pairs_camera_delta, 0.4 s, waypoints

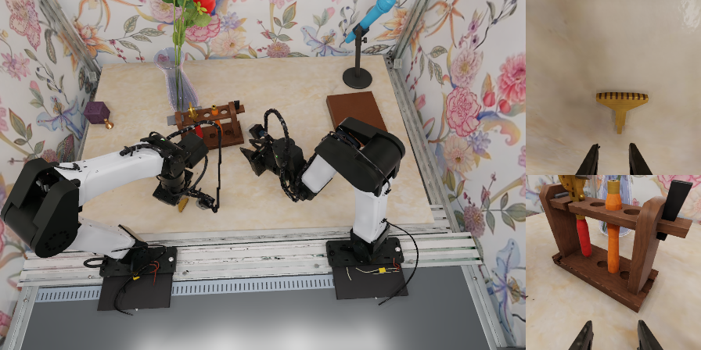R -45 -85 899, -70 -44 57, 68 -65 34, 35. L -251 55 857, -22 37 90, -38 82 -43, 27. Camera 829, -1 -47 -88

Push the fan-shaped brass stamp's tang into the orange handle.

R: rotation rx=+0.1 ry=+0.0 rz=+0.0 grip=+1 | L: position x=-3 y=+4 z=-2 rotation rx=-0.8 ry=-0.2 rz=+0.5 grip=+1
